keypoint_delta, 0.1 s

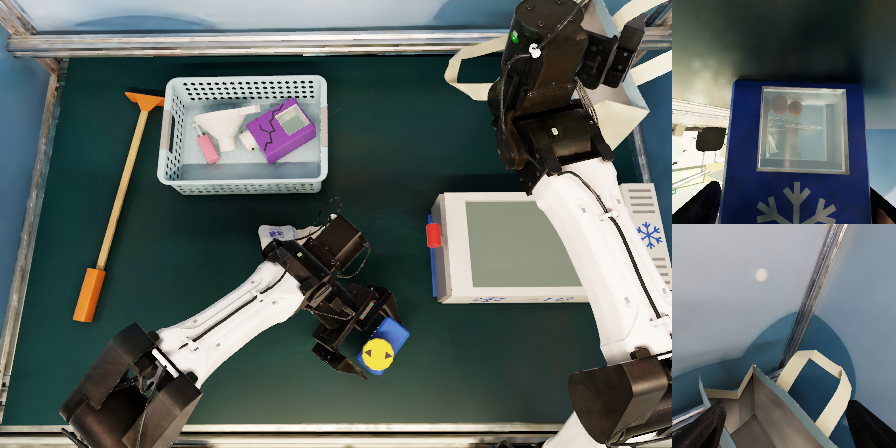R 313 488 415, 67 13 73, 73 -29 -62, 87. L 56 776 36, 63 58 -52, 61 5 79, 92. Camera 853, -1 96 29, 100 1 0

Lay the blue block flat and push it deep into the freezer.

R499498499496500503503499497 L504496501506497512502507503
